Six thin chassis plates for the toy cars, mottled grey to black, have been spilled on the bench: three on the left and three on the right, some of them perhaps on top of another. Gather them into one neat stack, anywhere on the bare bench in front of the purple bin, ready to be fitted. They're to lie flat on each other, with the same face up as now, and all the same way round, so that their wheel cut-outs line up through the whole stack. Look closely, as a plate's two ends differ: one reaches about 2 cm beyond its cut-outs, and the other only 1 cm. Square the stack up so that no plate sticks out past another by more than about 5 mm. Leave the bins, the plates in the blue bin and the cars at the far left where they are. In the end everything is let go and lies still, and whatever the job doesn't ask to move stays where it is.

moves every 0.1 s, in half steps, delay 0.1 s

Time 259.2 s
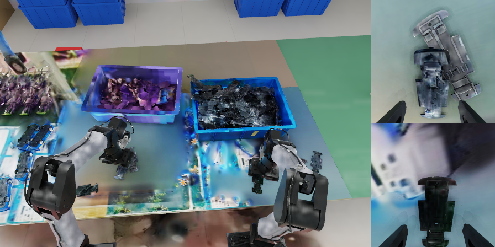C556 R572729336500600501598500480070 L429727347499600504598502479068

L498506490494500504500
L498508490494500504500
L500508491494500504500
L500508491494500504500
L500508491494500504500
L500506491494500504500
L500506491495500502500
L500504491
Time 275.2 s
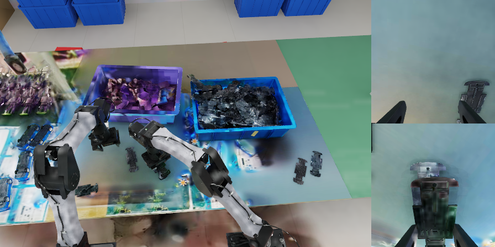C556 R466726348502600501580498560045 L414722366498600500596502529068

R485522499
R492520498
R499514497
R500512500
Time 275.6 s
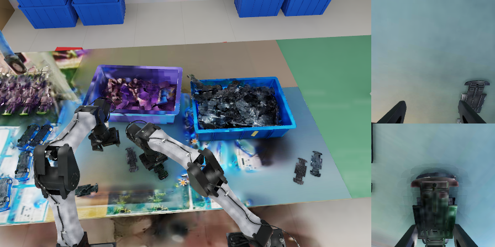C556 R464729348503600500581498559045 L414722366498600500596502529067

R500512500
R500512500
R500512500
R500512500
R500512500
R502512501
R500512500
R500512500
R500512500
R500512500
R500512500
R500512500
R500512500
R500512500
R499508502
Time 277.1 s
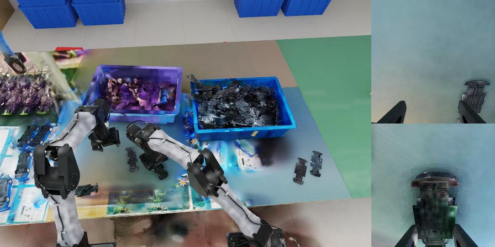C556 R465729347503600500581498559045 L414722366498600500596502529067

R498506504
R496502504
R496502504
R496498504
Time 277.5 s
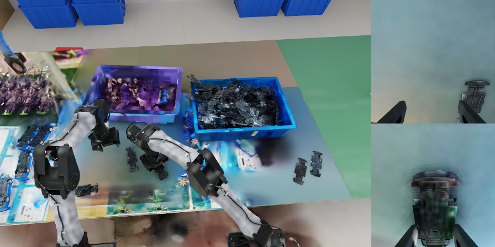C556 R465730347504600499581498559045 L414722366498600500596502529067

R496498504
R496498504
R496500504
R496498504
R497498505
R498498504
R498498504
R498498508
R499498511503502504500
R499498511
R499498511
